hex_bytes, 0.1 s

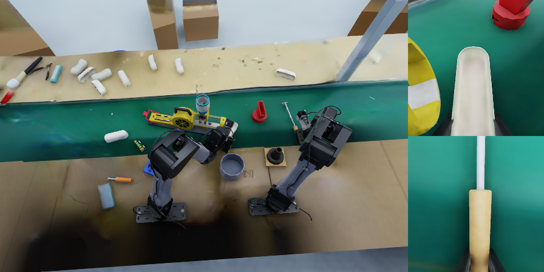R 446 988 527, -6 95 31, 98 0 19, 18. L 94 968 530, 44 60 67, 84 0 -54, 35. Camera 982, -2 88 48, 100 2 0

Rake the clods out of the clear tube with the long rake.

800800800800800800FFF800800800800800800FFF
